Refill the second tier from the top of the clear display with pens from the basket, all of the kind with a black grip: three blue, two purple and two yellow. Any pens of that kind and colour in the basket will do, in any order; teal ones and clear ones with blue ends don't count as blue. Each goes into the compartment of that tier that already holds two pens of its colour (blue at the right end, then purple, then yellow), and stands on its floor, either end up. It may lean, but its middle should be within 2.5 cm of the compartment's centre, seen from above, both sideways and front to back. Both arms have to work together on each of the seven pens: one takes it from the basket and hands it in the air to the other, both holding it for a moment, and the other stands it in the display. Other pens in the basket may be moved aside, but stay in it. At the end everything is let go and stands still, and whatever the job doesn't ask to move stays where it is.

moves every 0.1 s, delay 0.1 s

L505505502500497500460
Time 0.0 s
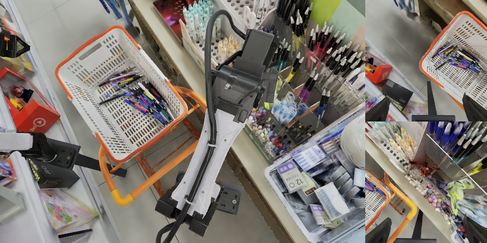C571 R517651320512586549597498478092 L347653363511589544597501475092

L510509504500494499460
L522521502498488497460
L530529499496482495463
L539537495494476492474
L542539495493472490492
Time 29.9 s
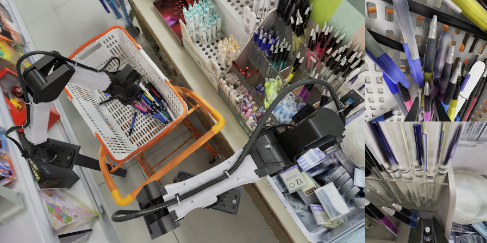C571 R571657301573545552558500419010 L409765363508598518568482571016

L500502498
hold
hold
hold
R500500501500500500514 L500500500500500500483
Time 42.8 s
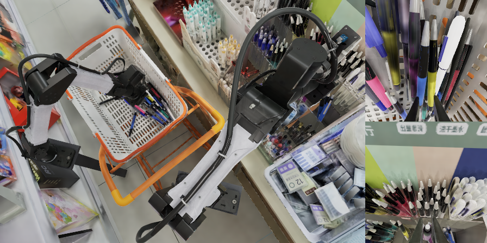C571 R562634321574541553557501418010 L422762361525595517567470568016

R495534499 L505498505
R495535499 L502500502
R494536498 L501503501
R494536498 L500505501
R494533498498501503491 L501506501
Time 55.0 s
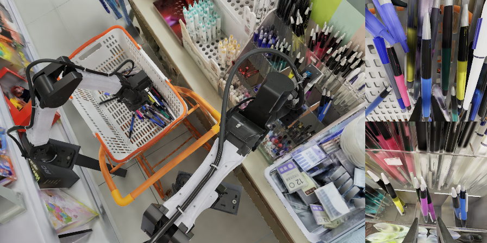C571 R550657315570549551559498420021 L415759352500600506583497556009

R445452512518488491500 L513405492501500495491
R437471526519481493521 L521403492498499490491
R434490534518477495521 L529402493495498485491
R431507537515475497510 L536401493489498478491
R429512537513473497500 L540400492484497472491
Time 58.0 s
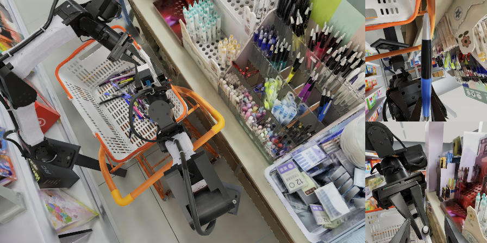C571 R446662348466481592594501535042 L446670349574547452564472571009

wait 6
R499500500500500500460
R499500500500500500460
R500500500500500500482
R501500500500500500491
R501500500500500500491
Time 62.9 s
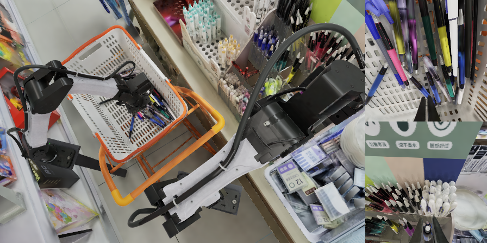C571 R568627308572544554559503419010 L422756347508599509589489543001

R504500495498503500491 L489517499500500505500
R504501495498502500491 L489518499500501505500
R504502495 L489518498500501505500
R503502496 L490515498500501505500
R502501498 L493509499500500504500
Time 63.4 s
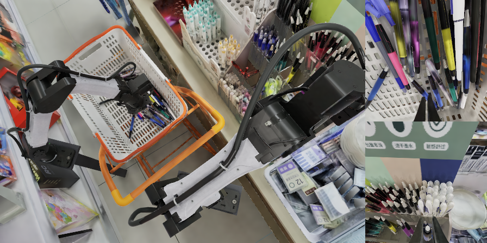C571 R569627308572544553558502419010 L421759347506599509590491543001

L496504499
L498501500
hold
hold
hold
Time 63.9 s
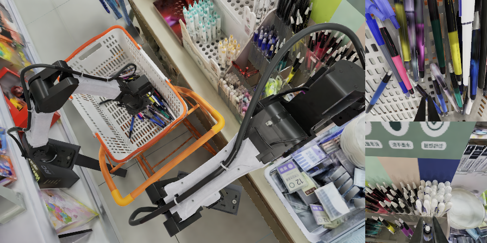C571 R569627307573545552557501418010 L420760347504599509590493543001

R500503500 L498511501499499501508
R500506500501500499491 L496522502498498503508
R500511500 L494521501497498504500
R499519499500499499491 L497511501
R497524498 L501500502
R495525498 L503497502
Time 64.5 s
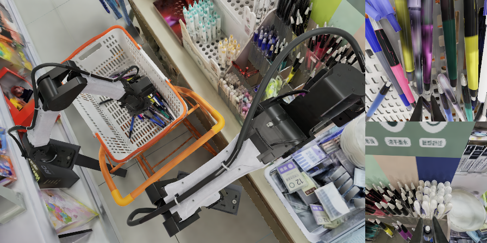C571 R570631307574543552557500418010 L419766347500600507590497544008

R494528499
R494530499
R494533499
R494535499
R493536498 L501500500
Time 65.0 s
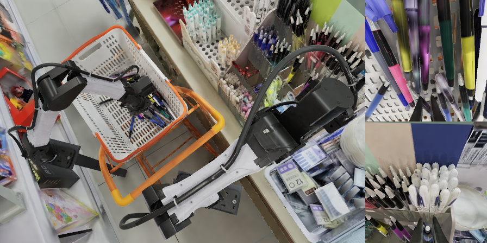C571 R570641307574542552557500418010 L419766348500600507590497544008

R493536498 L501503500
R493533498499499502491 L501505500
R493530499 L500506500
R494524499 L499508499499500501500
R494520499 L498509499
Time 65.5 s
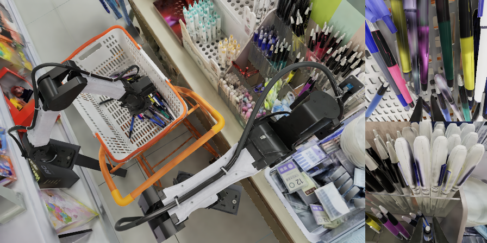C571 R569651306574544551557500418010 L419766348500600507590497544008

R494518500 L499509499
R494517500500499502491 L499509499499500501500
R494514500 L499508499
R494510500 L500506500
R495508500 L501504500
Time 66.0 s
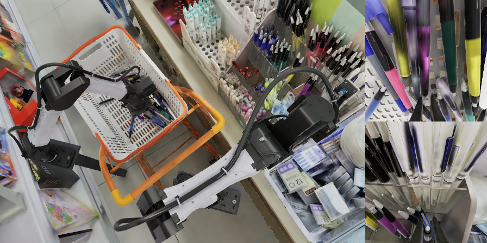C571 R569655306574544551557500418010 L419768348499600506590498544008

R495508500 L503504501
R495507500 L504504501
R495507500 L504505501500500500500
R496505501 L502505500
R497503501 L502505499500500500500
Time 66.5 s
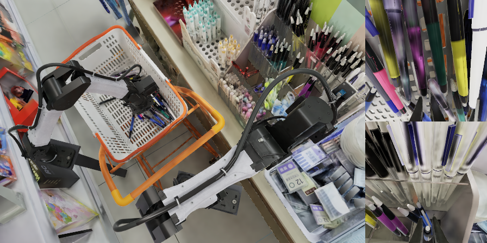C571 R568657305573545551557500418010 L421768350501600508589496544008

R498501501 L500505498
L499505498
L498496496500500499500
L498487496501501498500
L490478506502499496500
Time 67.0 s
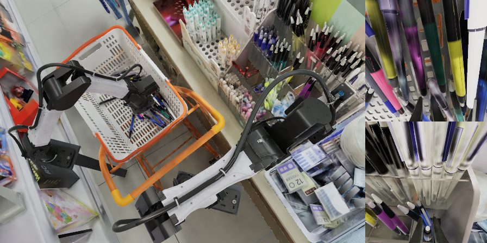C571 R567657305573545551557500418010 L421768350501600508589496544008

L484470518504498494500
L483471529505497492508
L482477530505498493508
L484488519503500496500
L487495511501500498500
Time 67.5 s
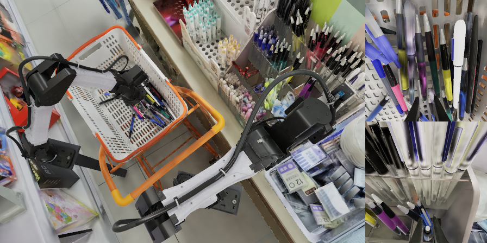C571 R567657305573545551557500418010 L415761359506599513586488550016

L494495504
L498495500
L500495497
L500495497
L500495496
L500495496
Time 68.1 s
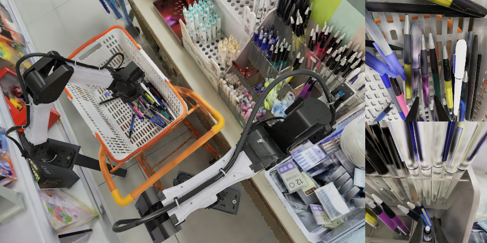C571 R567657305573545551557500418010 L412761362506599514585487551016

L501494497
L503494499
L503496499
L501499499
L500501498
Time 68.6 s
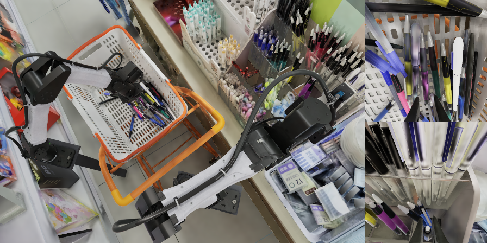C571 R567657305573545551557500418010 L412760361508599514586486550016

hold
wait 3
L501510503499498501509
L501519507498495502509
L501518507498495502492
L499517505498495502488
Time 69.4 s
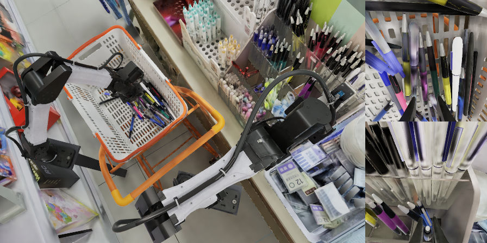C571 R567657305573545551557500418010 L413761362508599514586486550022

L497513503498496502494
L498511503498496501500
L497511503498497501500
L497511502498497502500
L497509501499497502500
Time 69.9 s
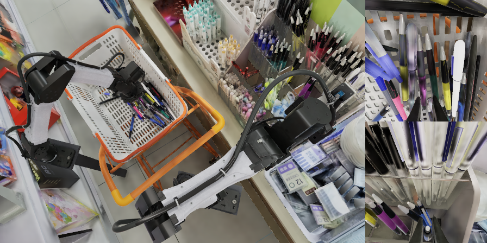C571 R567657305573545551557500418010 L413763363508599513585487552013

L499505501
hold
hold
hold
hold
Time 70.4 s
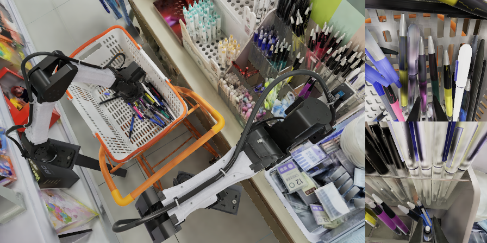C571 R567657305573545551557500418010 L413764363507599512583487554013

L499502500
L499504501
L499505501500501501500
L499506501
L500505502500500501500
L500505502
L500504502
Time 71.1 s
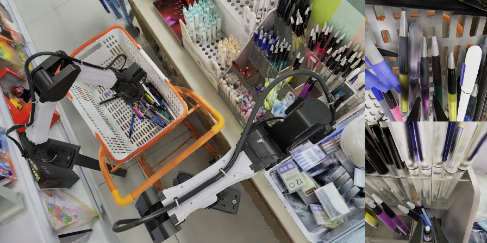C571 R567657305573545551557500418010 L413767363506599511584489554013

L500504501500500501500
L499504501
L498505500
L496505499
L496505498
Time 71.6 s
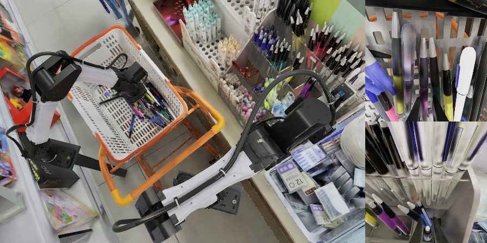C571 R567657305573545551557500418010 L414767364506599512584488554013

L496505498
L496505498
L496505498
L496504498
L496504498
L496504498
L496504498
L496504498
L496504498
L496506498
L496508499
L496508499
L496508498
L496508498
L496508498
L496508498
L496508498
L496508498
L496508498
L496508498
L496508498
L496508498
L496508498
L496508498
L496508498
L496508498
L495501498
L495494497500501500500
L495494497
L495494497
L495494497
L495494497
L495494497
L495494497
L495494497
L495494497
L495494497
L495494497
L495494497
L495494497
L495494497
L495494497
L495494497
L496498497
L500501501500501500500
hold
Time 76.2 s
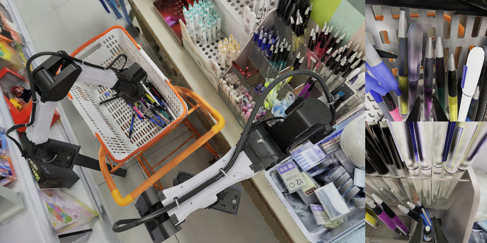C571 R567657305573545551557500418010 L412767363505599511584489554013

hold
hold
hold
hold
hold
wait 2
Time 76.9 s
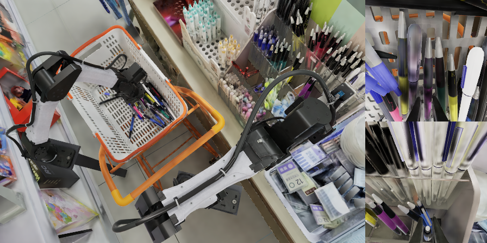C571 R567657305573545551557500418010 L412767363505599511584490553013

hold
hold
hold
L503498500
L504496501
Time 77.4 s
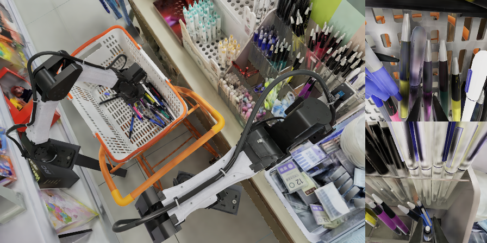C571 R567657305573545551557500418010 L412768363505599510584490554013

L504496501
L504497501
L504497501
L503497500
L503497500
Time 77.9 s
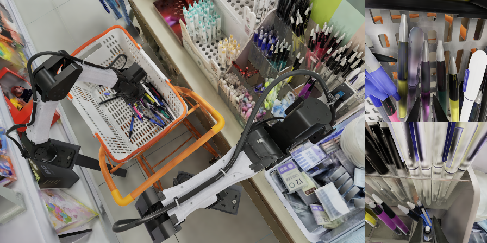C571 R567657305573545551557500418010 L412768363505599511584490553013

L502498500
R500500500500500499514 L502498500501500500487
R500500500500500500512 L501498500501499500487
R500501500500500500509 L501498501500499500491
L500498501500499500491
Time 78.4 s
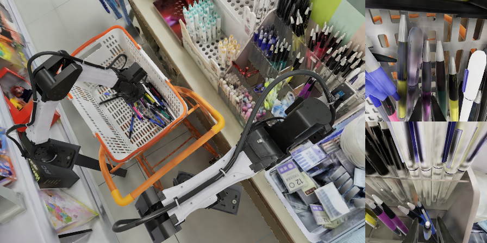C571 R568657305573544551557500418021 L412768363505599511584490553009

L501498501501499499491
hold
R491498494499500502500 L495488495
R481496489498500503500 L491476491500500501491
R470480486499499500500 L491453488499500501491
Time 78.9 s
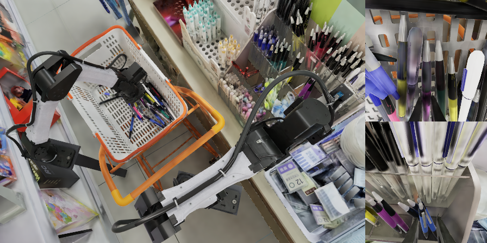C571 R566658304572547551557501418021 L412767363505599511584490554009

R465463485502499496500 L495435488499500501491
R456456500507495492500 L502421488499500499491
R449453515511490489500 L507416487499501498491
R442468532514485491521 L517413488496500493491
R441485541514483494521 L527411491494500487491
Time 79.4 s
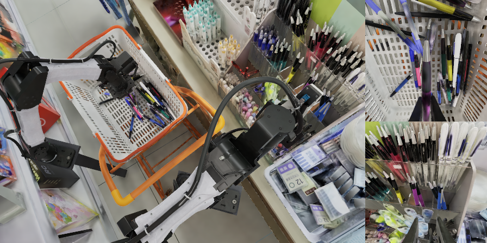C571 R543645306567536565569502427031 L409735357500600505584497554009

R440499547514481497510 L539410490489499478491
R441507548513482499500 L546411488484499472491
R440506544513482500500 L551418488478499466491
R438506541513481500500 L552423488473499462491
R436509536513480499500 L550432489470499460491
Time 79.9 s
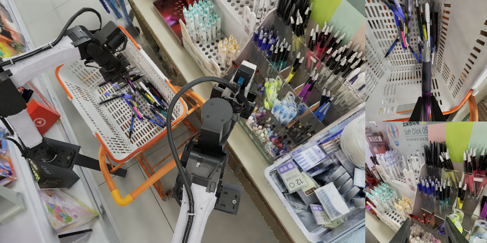C571 R512642327538513592591512460041 L424700355530595490580481557009

R432514533513478498500 L550440487468500460491
R431521526511477497500 L546452485467501464491
R430528522509477495500 L542458484467502467491
R433532515507478493500 L535464486470502472491
R435534511507478492500 L530466489474501475491
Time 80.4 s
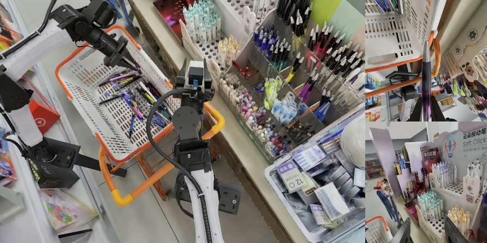C571 R481646337502487599599515500041 L439680353567566465567467566009

R439535506506479491500 L521474492478501482491
R440537504505479490500 L514482494481500487491
R443538506501481489500 L509491497486500492491
R446538510499483489500 L505497499489500495491
R454529518498487491500 L502501499491501497491
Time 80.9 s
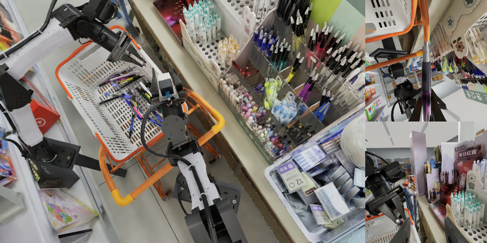C571 R460656339478477595597507525041 L445672351576550458562466571009

R460518523498491492500 L502503500493501498491
R471504523499494495500 L501504501494501498491
R478487521503496498500 L501504501494501498491
R487485513504498500500 L501503501495501499491
R490489508503499499500 L501502500497500499491
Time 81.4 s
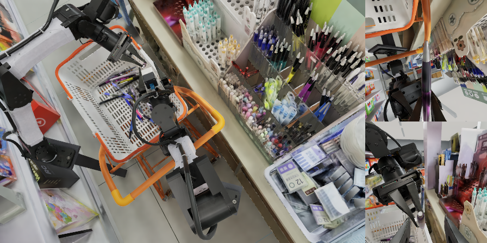C571 R448664346467483593594502533041 L445673351576547455562468572009

R493492504
R493491504 L500498499
R494492504
R495492504
R496495504
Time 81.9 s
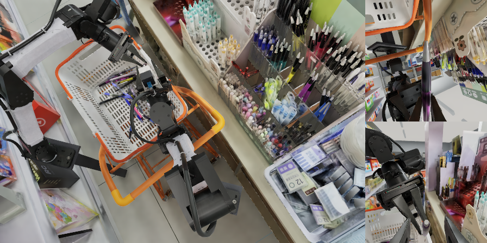C571 R446662347466481592594501534041 L446673351577545454561470573009

R498499502
hold
hold
hold
L499498499
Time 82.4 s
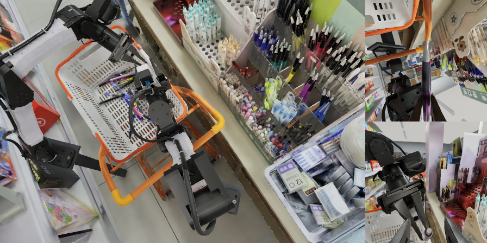C571 R446662347466481592594500534041 L446674351577545454561470573009

L500497499
L500497500
L500497500
R500500501500499501460 L500497500
R501500501500500501460 L500497500
R501500501500500501483 L500497500
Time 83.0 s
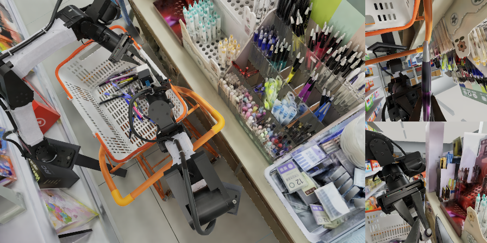C571 R446662348466481592594500534010 L445674351577545454561470573009

R501500500500500500491 L500497500
R501500500500500500491 L500497500
R501500500500500500491 L500498500
L500498500
L500498500
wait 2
L500498500500501499517
L500498499500501499517
L500499500500501499513
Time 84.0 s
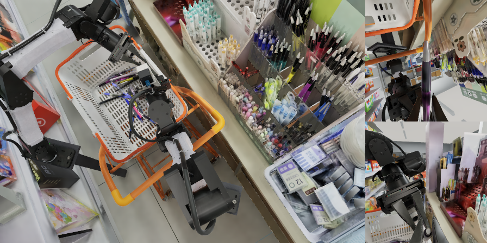C571 R446661348466481592594500535010 L445673351577545454561470573018

L500498500
hold
hold
R509504499495503499491 L494500504501500502500
R517508499491507498491 L487500508501499504500
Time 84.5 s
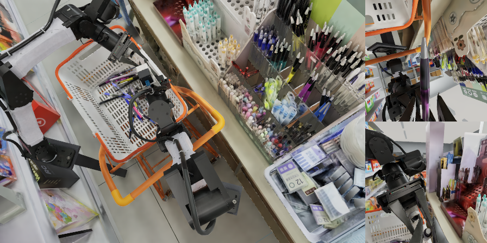C571 R446663348466483592594500535010 L445672351576545454562469573025

R531493493492512501491 L480508519509497507500
R542478489494516503491 L476519528517496511500
R552465486496521505491 L475534527523494518500
R556457486497523506491 L475542524527493523500
R560451485498525507491 L474549519528492527488
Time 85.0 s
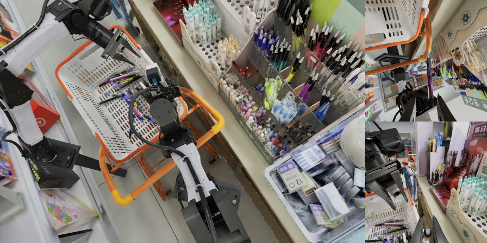C571 R457664344478503598598500522010 L438675357572559464562467571025

R563450484498525508491 L472556519528491530488
R567450481497526508491 L473562518528490531494
R569450478496527508491 L474563518528489531500
R572449475497527508491 L473568516527489530500
R574448473497527508491 L471573515525488528500
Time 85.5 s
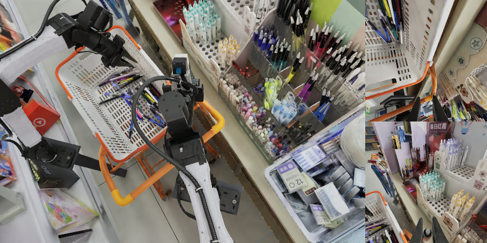C571 R486649335513519597599503486010 L430694363551586499567460563013

R576452472497527508491 L471579511521489525500
R574455472498525508491 L471582508518489522500
R573461472497524507491 L473584504514491517500
R572469475495522506491 L474589500510493515500
R574475479494521504491 L471595494504495514500
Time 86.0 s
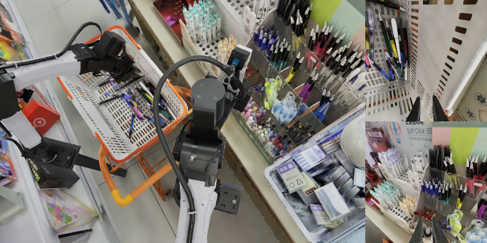C571 R522633322551531581583507445010 L426719368538589526567454558013

R576478481493520503491 L469597488500497514500
R573484486492517502491 L470587488497497514500
R570487489492515501491 L472577490496498513500
R558491493493512500491 L477562496497497512500
R549493495494510500491 L478553499497497511500
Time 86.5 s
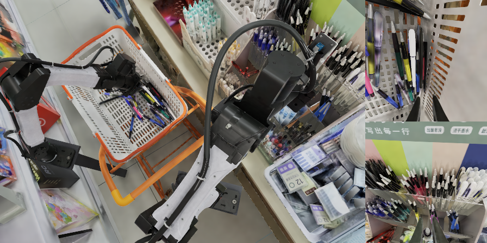C571 R552629317568543559564503424010 L422744366532591526570459559013

R535492496497507499491 L481543502498497510500
R526492497498505498491 L486534507499496508500
R514494497498503498491 L489523508501497506500
R507494497 L489518506501497506500
R503494497 L488517503501498506500
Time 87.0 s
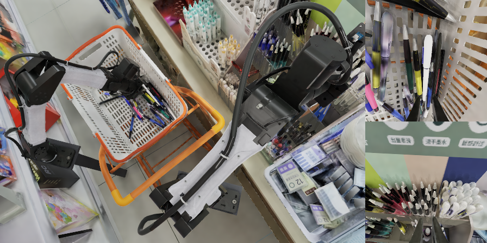C571 R564629317572546552558500419010 L420754366527594522571465561013

R503495497 L488517503501498506500
R503495497 L486518501501498506500
R503495497 L486518501501498506500
R502496498 L488515501501498505500
R502498499 L492509500501499504500
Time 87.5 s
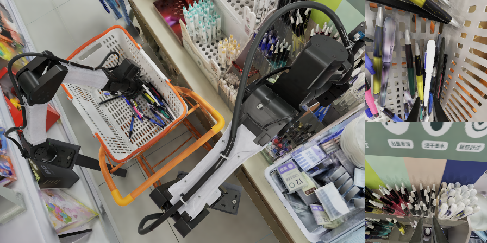C571 R564627317573545552558499419010 L419756367524594523571467562013

L495504499
L497502499
L498502498
L498502497
L499502497
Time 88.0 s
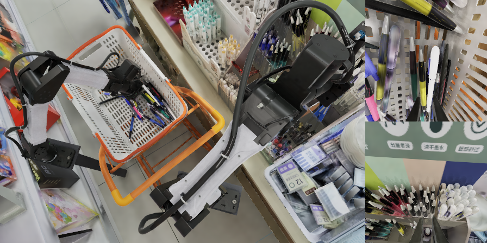C571 R565627317573545551558499419010 L418758368522594525571467562013

L498502497
L498502497
L498502497
L499501498
hold
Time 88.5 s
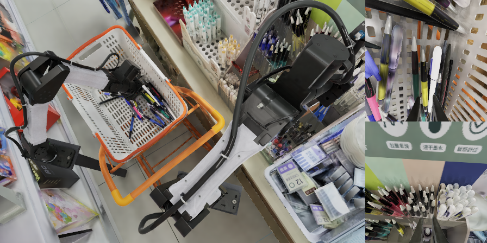C571 R565627316573545551558499418010 L417758367521595524571468562013

hold
hold
R500502500501500499491 L497500503500500500492
R500503500 L494500507500499500492
R500508500502500499491 L491500511
R498515499 L490500514
